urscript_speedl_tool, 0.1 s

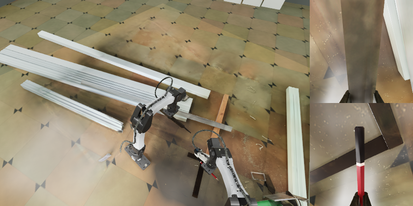R 309 998 253, 0 100 -2, 78 1 63, 6. L 107 950 583, 1 100 0, 69 -1 72, 29. Camera 1095, 0 81 59, 100 0 0

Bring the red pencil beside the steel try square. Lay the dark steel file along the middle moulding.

speedl(in_tool([0.108, -0.056, 0.021, 0.00, 0.00, -0.35]), a=5) # right
rq_move(255) # right
speedl(in_tool([0.103, 0.110, 0.013, -0.01, 0.00, -0.35]), a=5) # left
rq_move(255) # left
